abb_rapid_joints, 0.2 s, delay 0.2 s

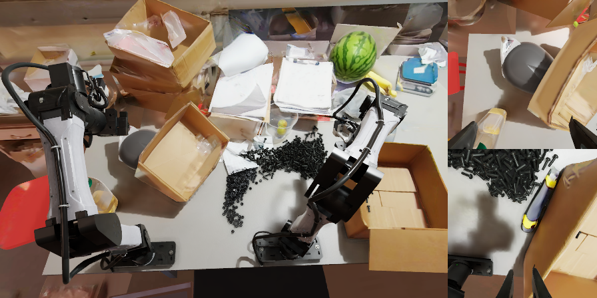R joints -41 92 85 -85 1 -48, 206 -407 174, -1 1 -100, 13 -99 -1, 17. L joints 13 77 99 -84 6 11, 273 280 312, 48 2 -88, 3 -100 -1, 92. Camera -177 -34 865, 55 0 -83, -3 -100 -2
T_ROB_R: MoveAbsJ [-40.5,91.8,84.9,-84.5,0.6,-47.9], vmax, fine, tool0;
T_ROB_R: g_MoveTo 17.1;
T_ROB_L: MoveAbsJ [13.2,76.7,98.8,-84.4,5.6,10.9], vmax, fine, tool0;
T_ROB_L: g_MoveTo 91.8;

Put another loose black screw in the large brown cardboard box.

T_ROB_R: MoveAbsJ [-12.1,83.5,71.2,-77.7,-0.1,-13.4], vmax, fine, tool0;
T_ROB_R: g_MoveTo 17.6;
